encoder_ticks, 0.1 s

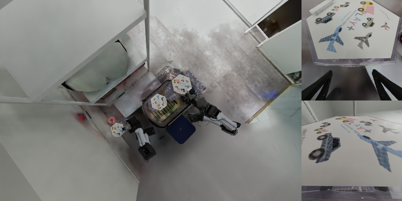R joints 40 66 79 -38 12 10, 296 -110 562, 81 41 -42, 41 -91 -8, 72. L joints 16 65 15 -24 -45 -67, 128 471 215, -1 73 -68, 100 0 -1, 94. Camera 257 165 1449, 5 -1 -100, -29 -96 0
2499,2801,2943,1617,2184,2166,72,2232,2785,2222,1773,1541,1287,94

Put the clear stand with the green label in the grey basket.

2508,2773,2819,1753,2198,2172,32,2270,2808,2205,1865,1570,1355,94
